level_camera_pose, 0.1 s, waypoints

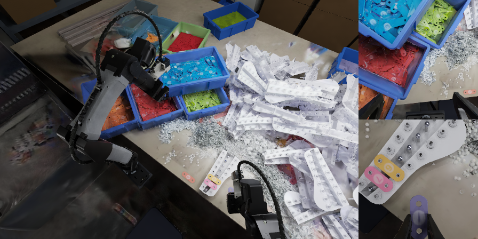R 220 743 72, -4 91 40, 100 2 6, 23. L -88 530 442, 30 89 33, 75 -1 -66, 93. Camera 823, 0 87 50, 100 0 0
R555686268496591540600502506023 L478632361530589533575499434093

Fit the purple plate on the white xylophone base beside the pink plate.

R548683273484589542594501534018 L478632360
